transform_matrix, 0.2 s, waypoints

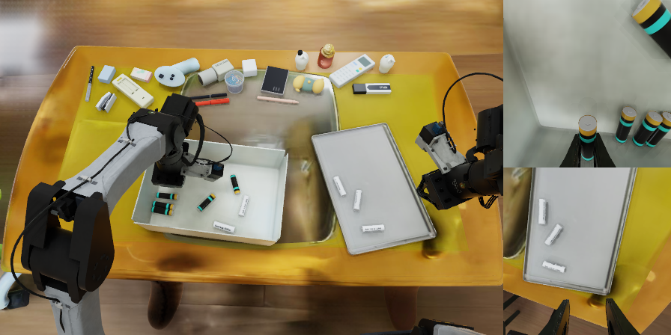R 288 -346 165, 28 10 -95, 33 -94 -1, 35. L 402 184 46, 11 12 -99, -99 14 -9, 13. Camera 36 21 818, 44 -3 -90, -6 -100 0
right matrix: 0.902 0.331 0.279 0.288 0.315 -0.944 0.104 -0.346 0.297 -0.006 -0.955 0.165; gripper: 0.035
left matrix: -0.131 -0.986 0.105 0.402 -0.982 0.144 0.122 0.184 -0.135 -0.087 -0.987 0.046; gripper: 0.013

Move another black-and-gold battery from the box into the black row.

right matrix: 0.902 0.330 0.278 0.288 0.314 -0.944 0.103 -0.345 0.296 -0.006 -0.955 0.165; gripper: 0.036
left matrix: -0.189 -0.979 0.077 0.395 -0.973 0.197 0.117 0.190 -0.130 -0.053 -0.990 0.037; gripper: 0.000
